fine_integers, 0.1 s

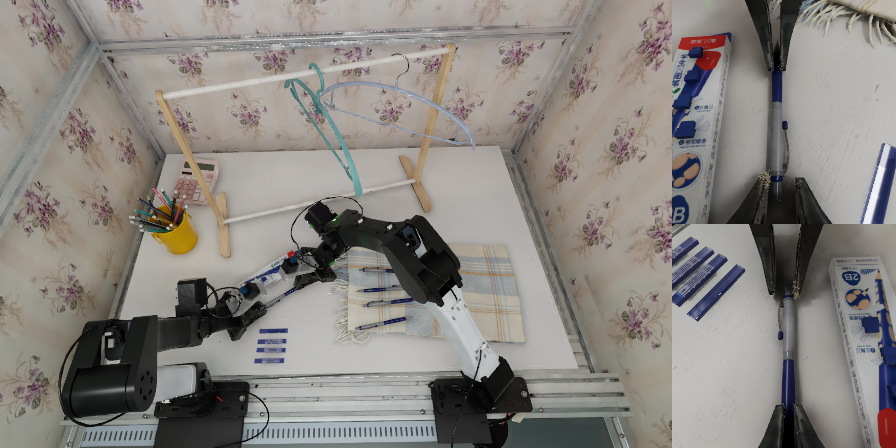R 271 105 16, -40 63 -66, 84 54 1, 8. L 208 200 14, 41 -68 -61, -86 -51 -1, 20. Camera -129 -7 923, 54 1 -84, -1 -100 -2
27071,10532,1648,-11279,-20639,-5155,840,20804,20048,1369,21602,-12309,10771,2027

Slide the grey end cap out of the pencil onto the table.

26782,10065,839,-11491,-20807,-4791,0,20790,20047,1365,21604,-12306,10762,2042
